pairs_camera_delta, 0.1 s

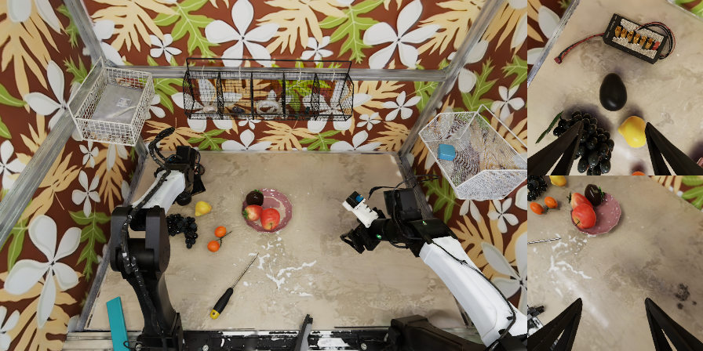R 263 159 796, -42 17 89, 73 -52 44, 83. L -279 62 952, -25 27 93, 86 -37 34, 82. Camera 885, 1 -63 -78

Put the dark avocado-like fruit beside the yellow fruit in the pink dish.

R: grip=+1 | L: position x=-6 y=+0 z=+1 rotation rx=+0.9 ry=-0.2 rz=-1.8 grip=+1
